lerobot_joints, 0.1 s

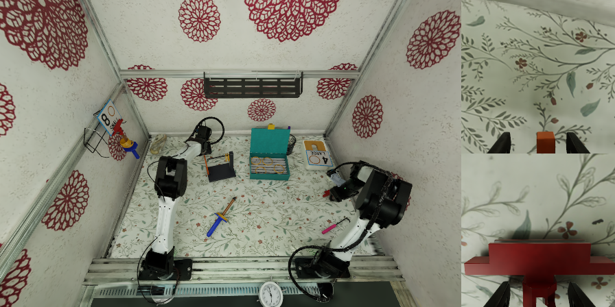R joints -32 111 68 -46 -5 -51, 305 -476 19, 10 3 -99, 33 -94 0, 51. L joints -13 139 112 -31 -14 -22, 585 212 54, 57 13 -81, 22 -98 0, 47. Camera -127 54 885, 64 -1 -77, -1 -100 0
{"right_j1.pos": -32.5, "right_j2.pos": 111.1, "right_j3.pos": 68.4, "right_j4.pos": -45.8, "right_j5.pos": -5.2, "right_j6.pos": -50.5, "right_grip.pos": 54, "left_j1.pos": -12.8, "left_j2.pos": 138.8, "left_j3.pos": 111.9, "left_j4.pos": -31.2, "left_j5.pos": -14.2, "left_j6.pos": -22.4, "left_grip.pos": 51}

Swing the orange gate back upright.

{"right_j1.pos": -32.4, "right_j2.pos": 111.1, "right_j3.pos": 68.4, "right_j4.pos": -45.8, "right_j5.pos": -5.1, "right_j6.pos": -50.5, "right_grip.pos": 15, "left_j1.pos": -12.8, "left_j2.pos": 138.8, "left_j3.pos": 112.0, "left_j4.pos": -31.3, "left_j5.pos": -14.0, "left_j6.pos": -22.4, "left_grip.pos": 12}
